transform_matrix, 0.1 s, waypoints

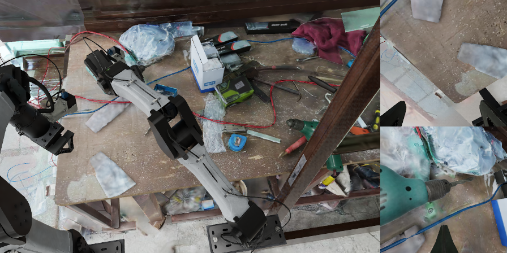R 556 39 62, 67 -34 -66, 2 -88 47, 0. L 297 260 137, 7 -7 -100, -62 -78 1, 92. Camera -72 -53 774, 49 -7 -87, -15 -99 0
right matrix: 0.742 0.023 0.670 0.556 0.333 -0.880 -0.339 0.039 0.582 0.475 -0.660 0.062; gripper: 0.000
left matrix: 0.778 -0.625 0.066 0.297 -0.621 -0.781 -0.070 0.260 0.096 0.014 -0.995 0.137; gripper: 0.092

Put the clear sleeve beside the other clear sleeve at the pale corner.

right matrix: 0.766 0.052 0.641 0.540 0.343 -0.876 -0.338 0.013 0.544 0.479 -0.689 0.112
left matrix: 0.781 -0.621 0.069 0.298 -0.618 -0.784 -0.062 0.260 0.092 0.006 -0.996 0.138
